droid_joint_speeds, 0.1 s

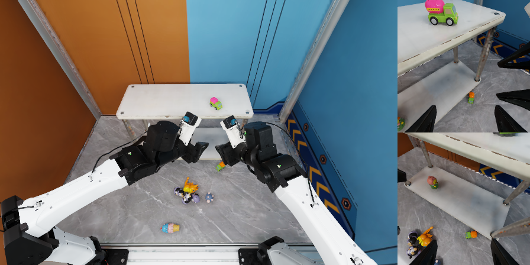R joints 21 65 68 -37 -7 -7, 319 -157 284, 71 40 -57, 52 -85 4, 66. L joints -51 89 84 -20 -6 -5, 322 -58 307, 65 -63 -43, -68 -73 3, 71. Camera -54 -63 796, 64 0 -77, 0 -100 -1

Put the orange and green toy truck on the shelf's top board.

[0.01, 0.00, 0.02, -0.03, -0.01, -0.02, 0.31, 0.05, 0.38, -0.57, 0.92, 0.19, -0.01, 0.35]
